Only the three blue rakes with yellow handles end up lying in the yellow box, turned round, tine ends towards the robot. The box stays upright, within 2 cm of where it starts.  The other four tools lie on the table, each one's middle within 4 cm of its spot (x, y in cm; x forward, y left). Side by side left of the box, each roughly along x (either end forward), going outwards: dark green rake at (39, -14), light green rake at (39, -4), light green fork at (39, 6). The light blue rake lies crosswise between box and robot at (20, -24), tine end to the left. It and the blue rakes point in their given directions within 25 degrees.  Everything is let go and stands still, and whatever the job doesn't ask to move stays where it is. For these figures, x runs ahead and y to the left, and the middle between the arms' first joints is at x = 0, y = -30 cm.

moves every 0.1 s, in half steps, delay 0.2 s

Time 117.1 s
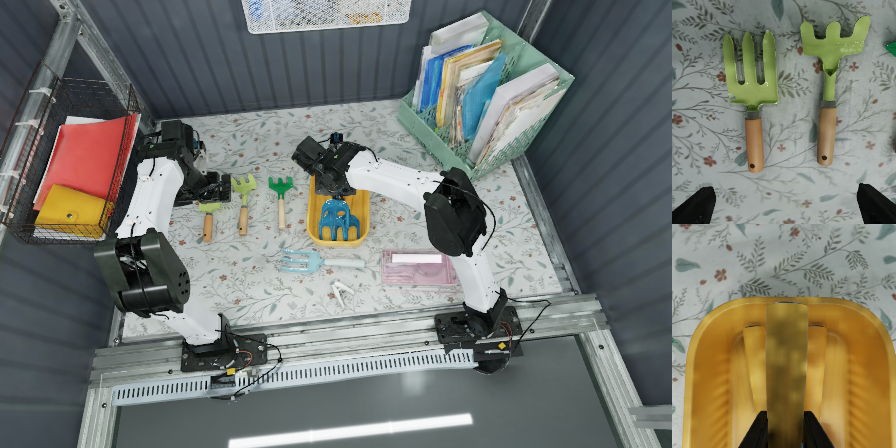C563 R498707387502588548600500497019 L418698370498597523600500510090

R502532502498502498490
R504558500
R508584497
R510592495
R506586499
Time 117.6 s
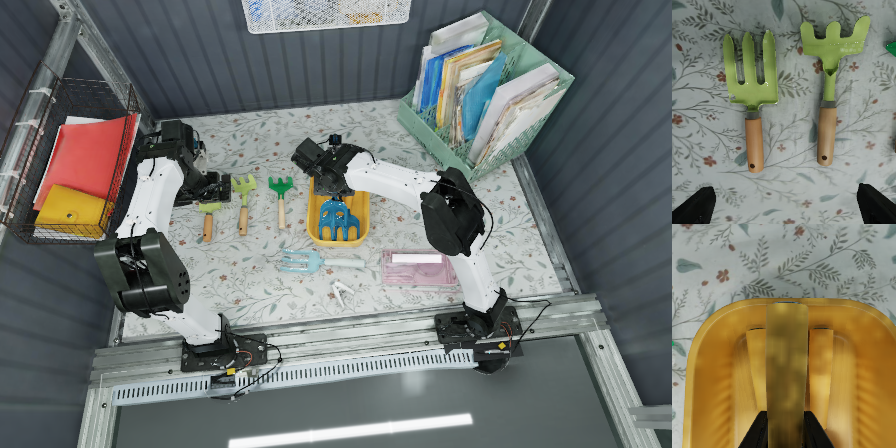C563 R498712387502588548600500497019 L418698370498597523600500510090

R502562502
R500546504
R500530504
R502524502
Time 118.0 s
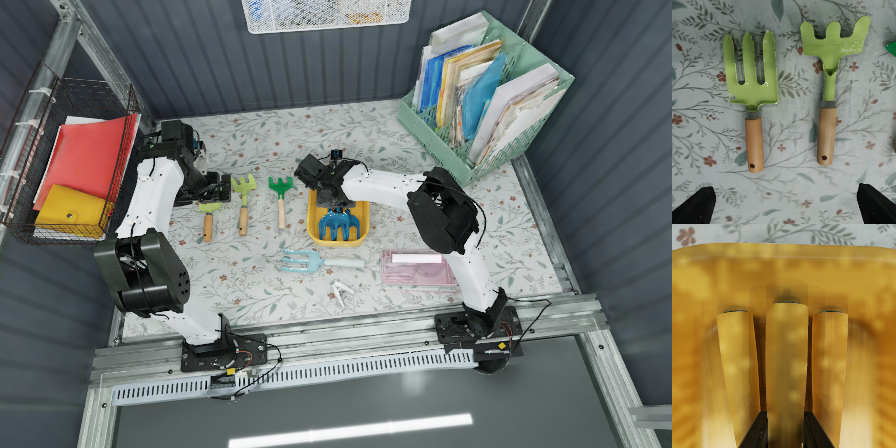C563 R498723387503588547600498497019 L418698370498597523600500510090

R506520499500502500514
R510518497500502500511
R510516497500502500509
R508516495
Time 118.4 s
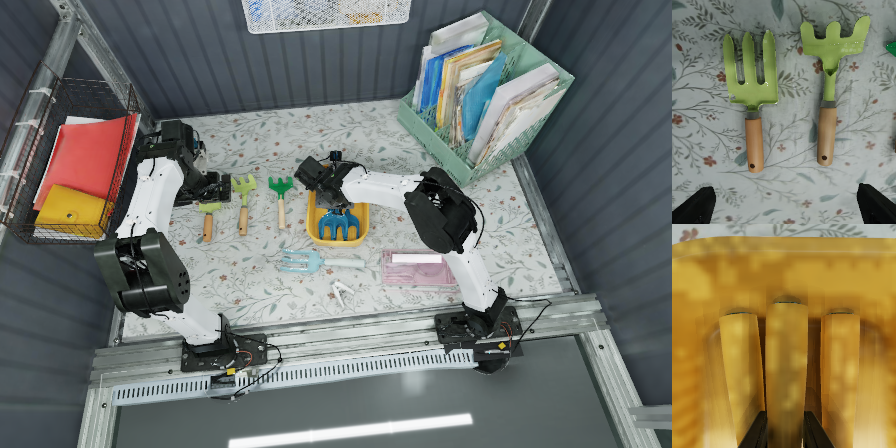C563 R498724388502587549600500496030 L418698370498597523600500510090

R508512495
R509512493
R509498493
R509482493
R509442487
R508404481
R506368474
